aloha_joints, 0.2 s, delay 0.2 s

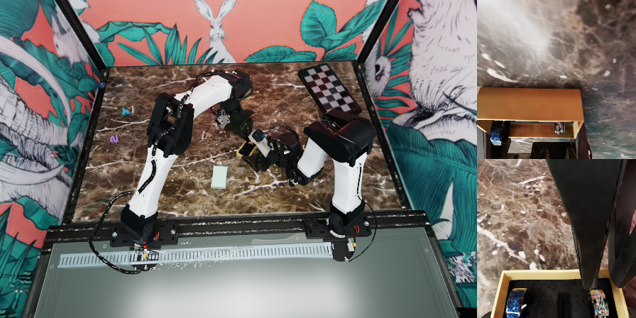R joints 36 113 21 65 -17 -7, 286 -46 19, 54 71 -45, 79 -61 0, 75. L joints -37 137 117 -70 28 -90, 320 -37 54, -30 -38 -88, 80 -60 -2, 14. Camera -182 27 844, 47 -3 -88, -5 -100 1
[-0.644, 2.398, 2.041, -1.223, 0.493, -1.577, 0.14, 0.624, 1.977, 0.366, 1.142, -0.290, -0.128, 0.78]

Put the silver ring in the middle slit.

[-0.656, 2.420, 2.044, -1.204, 0.493, -1.589, 0.15, 0.624, 1.977, 0.366, 1.142, -0.290, -0.128, 0.76]
